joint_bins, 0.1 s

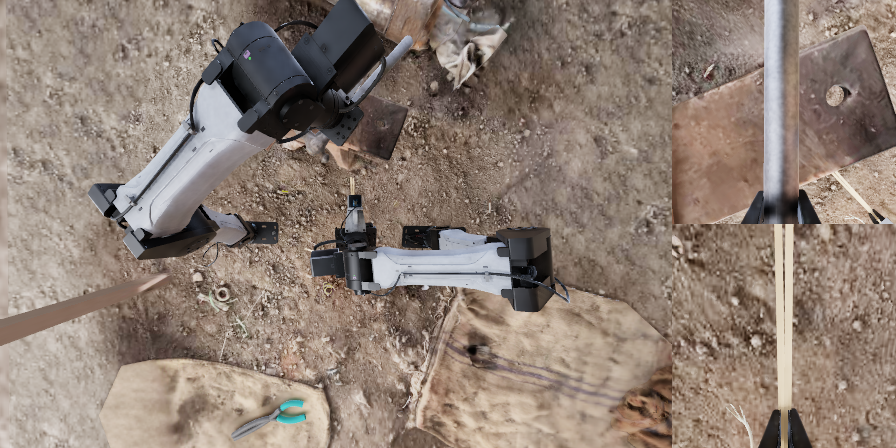R joints 98 91 62 -65 26 95, 38 -36 91, 43 2 -90, 6 -100 1, 7. L joints -52 100 114 -80 -5 -11, 252 7 281, 32 -25 -91, -63 -77 -1, 20. Camera 51 5 714, -2 2 -100, 3 -100 -2

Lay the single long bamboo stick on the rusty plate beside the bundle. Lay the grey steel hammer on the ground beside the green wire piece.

126 127 128 128 128 126 0 128 128 128 128 128 128 0
